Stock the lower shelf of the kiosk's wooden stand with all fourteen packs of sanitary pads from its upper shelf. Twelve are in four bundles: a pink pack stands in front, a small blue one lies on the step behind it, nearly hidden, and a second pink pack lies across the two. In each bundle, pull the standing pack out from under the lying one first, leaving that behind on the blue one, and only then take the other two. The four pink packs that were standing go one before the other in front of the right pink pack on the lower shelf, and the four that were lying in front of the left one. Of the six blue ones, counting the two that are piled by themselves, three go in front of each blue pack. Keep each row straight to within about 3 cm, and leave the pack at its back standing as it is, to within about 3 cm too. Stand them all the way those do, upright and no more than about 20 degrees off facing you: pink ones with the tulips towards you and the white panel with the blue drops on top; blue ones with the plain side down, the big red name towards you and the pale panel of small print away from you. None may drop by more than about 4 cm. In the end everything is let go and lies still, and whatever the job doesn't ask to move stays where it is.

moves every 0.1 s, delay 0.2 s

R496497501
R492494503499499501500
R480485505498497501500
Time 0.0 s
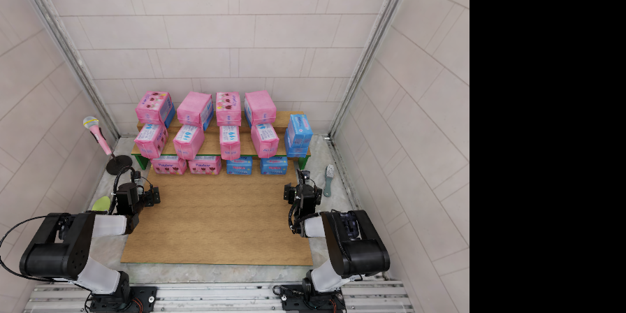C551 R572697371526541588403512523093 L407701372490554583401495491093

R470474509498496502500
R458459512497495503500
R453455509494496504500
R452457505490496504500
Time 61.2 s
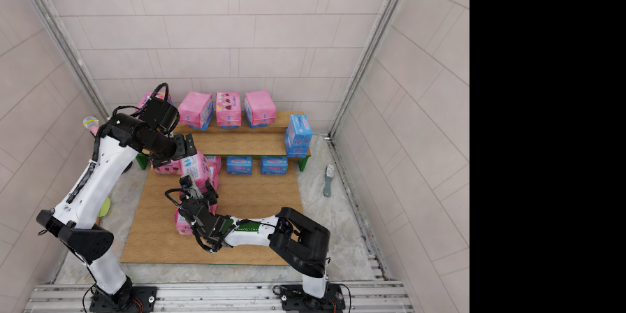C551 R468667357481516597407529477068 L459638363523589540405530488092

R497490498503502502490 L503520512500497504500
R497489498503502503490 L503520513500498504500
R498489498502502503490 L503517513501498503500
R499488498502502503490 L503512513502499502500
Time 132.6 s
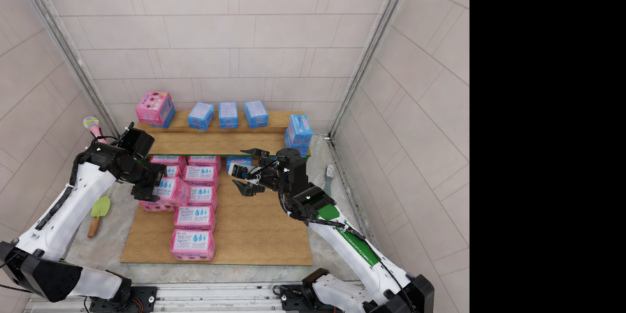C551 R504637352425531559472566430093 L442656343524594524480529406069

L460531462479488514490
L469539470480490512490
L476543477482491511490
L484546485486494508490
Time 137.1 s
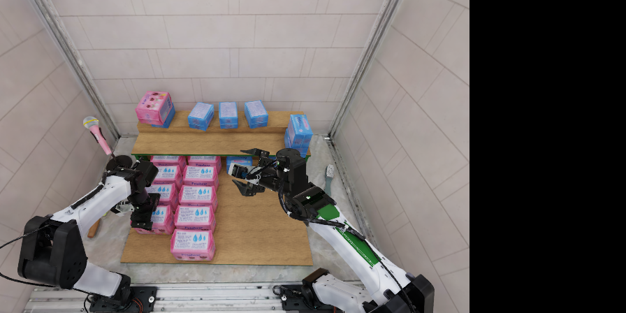C551 R504637352425531559472566430093 L425694333503600496496496400081

L502496510506500499500
L502493510506500499500
L501491510506500499500
L502479509505500500500
L502469509505500500500
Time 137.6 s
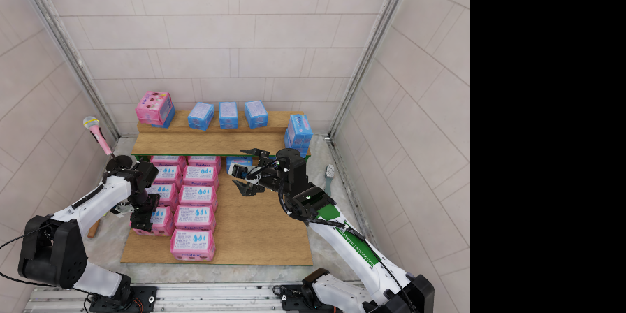C551 R504637352425531559472566430093 L425694332502600495496495400081

L501458509506500500500
L500455505507500500500
L499460506510500499500
L499465509514501499500
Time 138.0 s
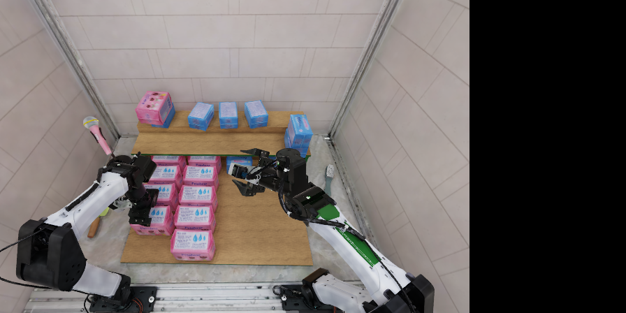C551 R504637352425531559472566430093 L425686335503600499496499400081

L498471520519501499500
L498472532524502499500
L497475547529502499500
L497477557532502499500
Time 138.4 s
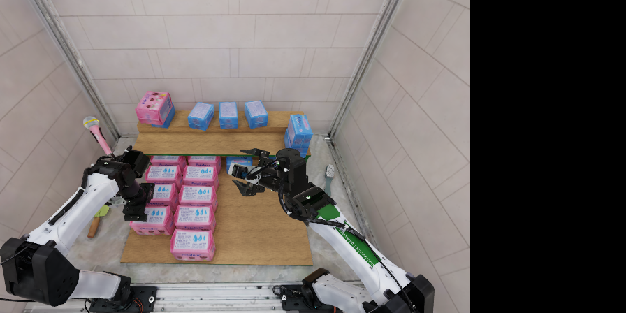C551 R504637352425531559472566430093 L425677336505599510495510401081

L497482548525501500500
L497484549526502501500
L497483552528502501500
L496480558532502500500
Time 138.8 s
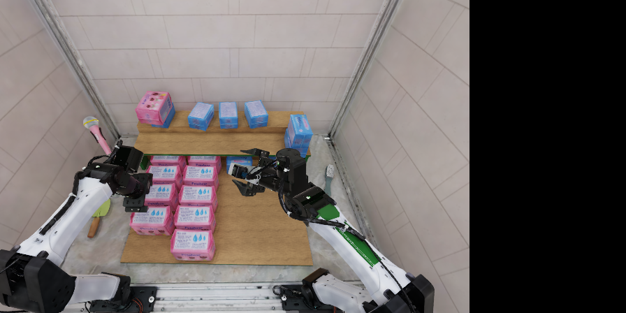C551 R504637352425531559472566430093 L425673346508595531496532405081

L496475562535501500500
L497468564537502500500
L498464564539502500500
L498458564539502500500
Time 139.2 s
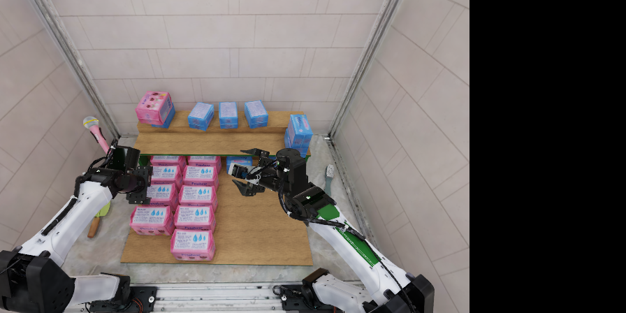C551 R504637352425531559472566430093 L424672358510586550495550414081

L498453564540502499500
L499456551533501500500
L500455550532502500500
L500456550533502500500
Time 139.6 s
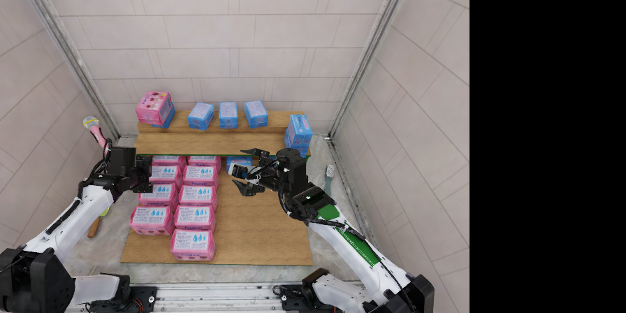C551 R504637352425531559472566430093 L423669370511572569496569428081

L499453554535502500500
L498451554537502499500
L499446553539502499500
L499443550540503500500
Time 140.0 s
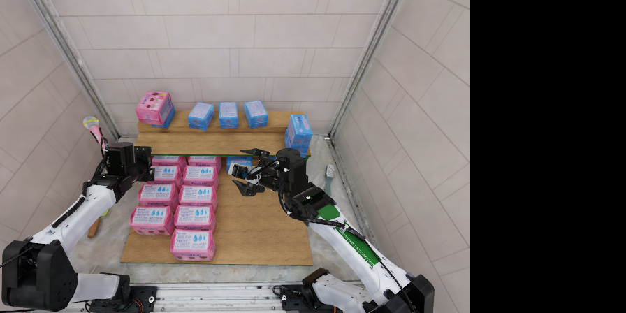C551 R504637352425531559472566430093 L422661383511552585497586448081

L500446543538503500500
L501450536535503501500
L502456525529502501500
L502460520524502501500
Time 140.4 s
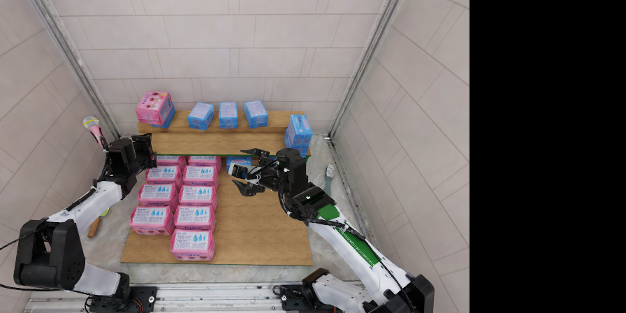C551 R504637352425531559472566430093 L422655397512529595498596471081

L502464517521502501500
L502468516519502501500
L502471516517501501500
L501469513516501501500
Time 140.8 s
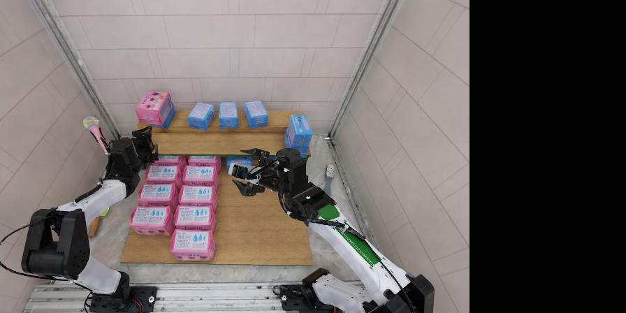C551 R504637352425531559472566430093 L422652402513516598498599484081

L501467512515501501500
L502465513515501501500
L502466514514501502500
L502468512513501502500
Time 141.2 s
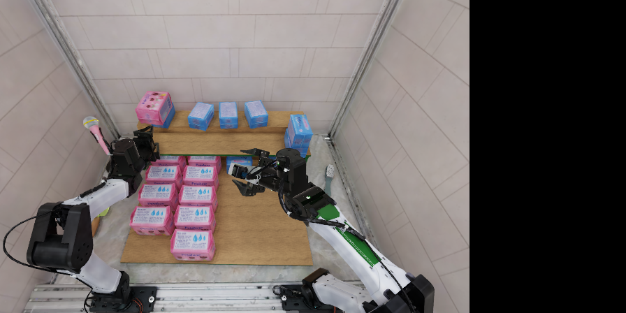C551 R504637352425531559472566430093 L422652404514513598499599487081

L501469509513501502500
L501470507512501501500
L501470507512501501500
L501471507512501501500
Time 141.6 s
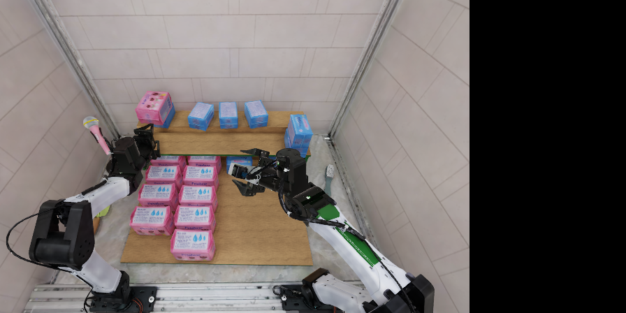C551 R504637352425531559472566430093 L422652406514512598498599488081

L501470507512501501500
L501473505511501501500
L501479503509501501500
L500486501506500501500
L500492501504500500500
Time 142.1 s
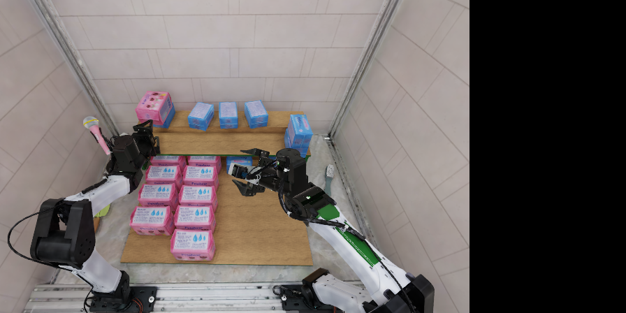C551 R504637352425531559472566430093 L423647407514506599498600495081

L500497500
hold
hold
L500503500
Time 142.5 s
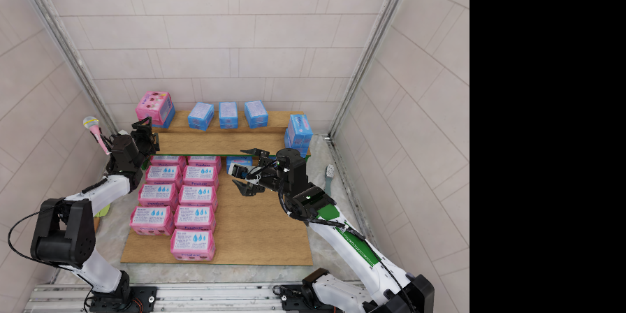C551 R504637352425531559472566430093 L423644408515501599497600500081

L500503500
L500503500
L500502500
L500502500
L500502500
L500502500
L500502500
L500502500
L500502500
L500502500
L500502500
L500502505499500500512
L501502510499500500512
L502500521499500500507
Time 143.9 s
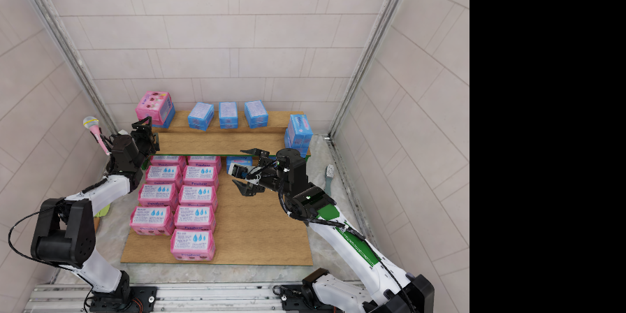C551 R504637352425531559472566430093 L423644408515500599497600500084

L503498526
L503496525
L503498520
L503499516
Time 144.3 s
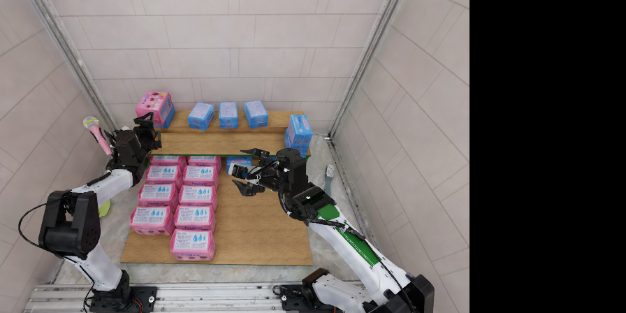C551 R504637352425531559472566430093 L423644414515501599497600499092

L503498514
L502498512
L502498510
L502499508
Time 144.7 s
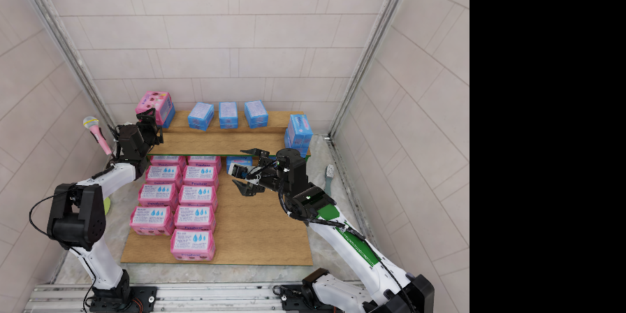C551 R504637352425531559472566430093 L424644420515501599497600499092

L503499508
L502499509
L502499509
L501498506
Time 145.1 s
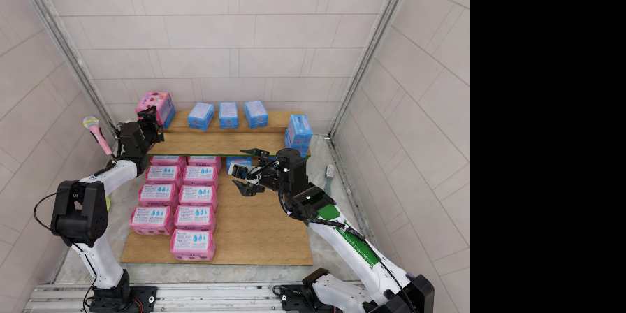C551 R504637352425531559472566430093 L424644423515502599497600499092

L502499503
L501498501
L501498501
L501498501
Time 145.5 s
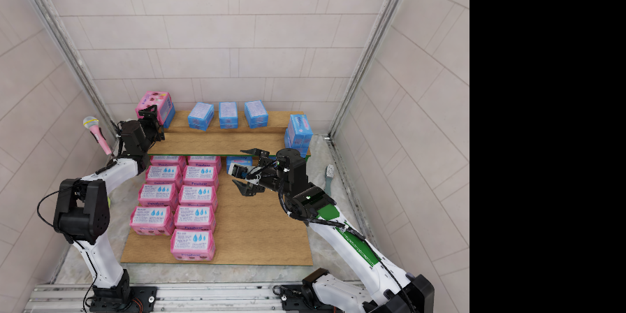C551 R504637352425531559472566430093 L424644424515502599497600499092

L502498501
L501498501
hold
hold
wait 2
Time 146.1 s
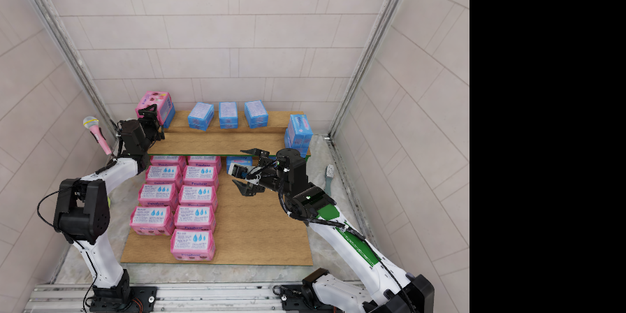C551 R504637352425531559472566430093 L424644425515501599497600499092

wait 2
L501500500500500500460
L501500500500500500460
L500501500500500500460
L500503499499500500460
L500502499499500500460
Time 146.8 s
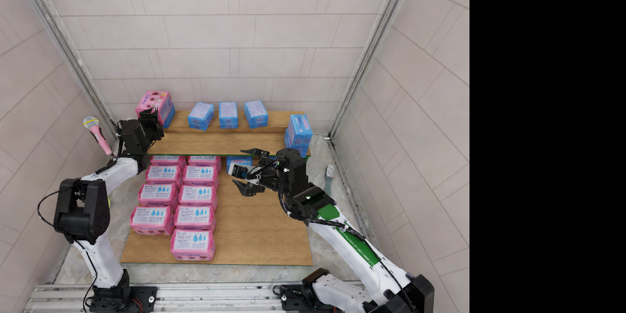C551 R504637352425531559472566430093 L424643425515501599497600500069

L500502499499500500460
L500502499499500500460
L500502499
L500502499
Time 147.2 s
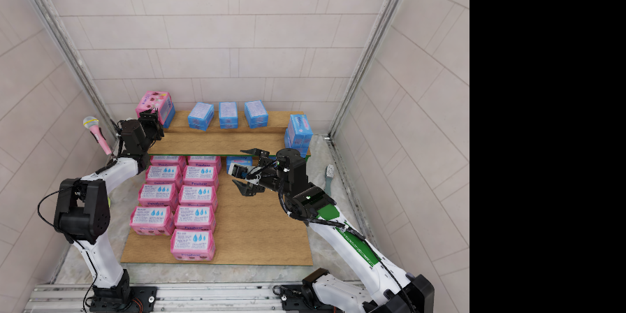C551 R504637352425531559472566430093 L424643425515501599497600499067

L500501499
L500500499
L500491498
L500483497
L500470494500501501490
L500458490502502503490
L502451483506504507490
L503444479511507511490
L508442475515511515490
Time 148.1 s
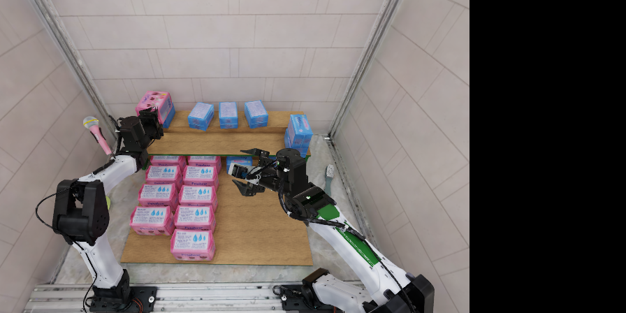C551 R504637352425531559472566430093 L424642424515506599497600494067

L513441473519515518490
L515451472520518521490
L517461474520519522490
L520468475520520523490
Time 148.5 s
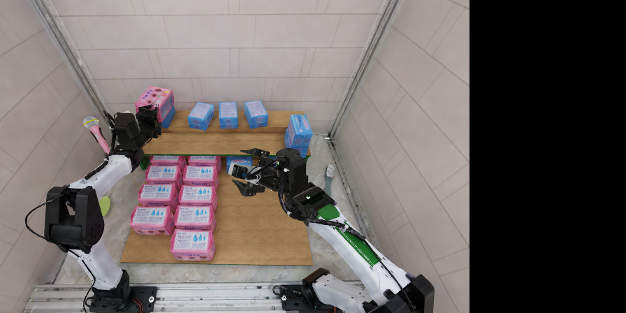C551 R504637352425531559472566430093 L428636420524505597485599498066

L523470475521520523490
L524468472523521522490
L523466471525521522490
L522465470526521522490
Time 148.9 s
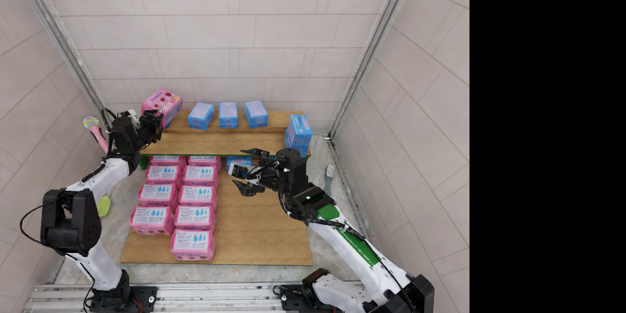C551 R504637352425531559472566430093 L433639415541508591468595506066

L522465470527521522490
L522467469527521522490
L521469468528521522490
L520472467528520522490
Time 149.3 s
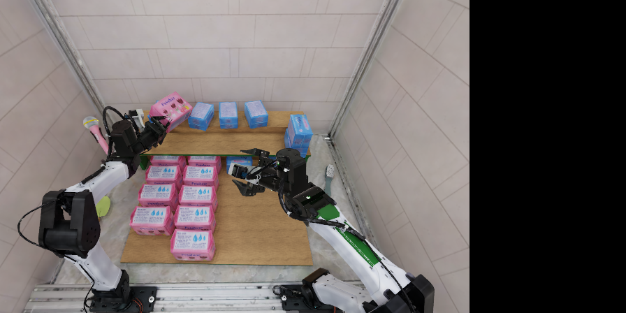C551 R504637352425531559472566430093 L439641410555508583456588520066

L520475467527520521490
R500500502497498499500 L520479468526520521490
R500501504495497499500 L521483468525521521490
R500502506491496498500 L522488468525521520490
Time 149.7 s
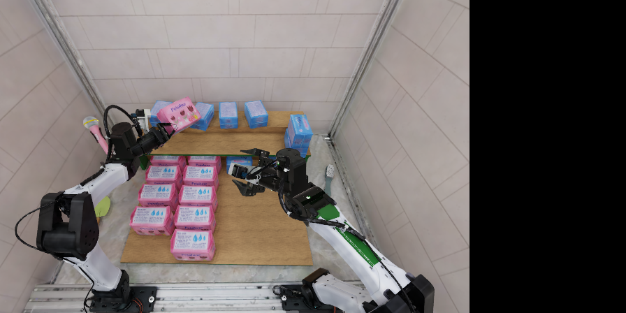C551 R504637352425531559472566430093 L446642403570509571447573543066

R498502506489494497500 L521492468524522520490
R498504505487493497500 L523495467524522519490
R498506504486492496500 L525497466524523518490
R499509502485491496500 L525499466525523517490
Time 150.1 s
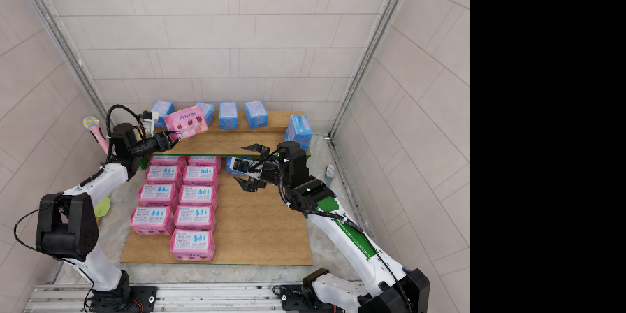C551 R505636354425534557473562427093 L450645397578514561444558559066

R498510501484491496500 L524501467525524516490
R499511500484491496500 L523504468525524516490
R499511499484490497500 L523506468524524515490
R499511499484490497500 L524508469524524514490
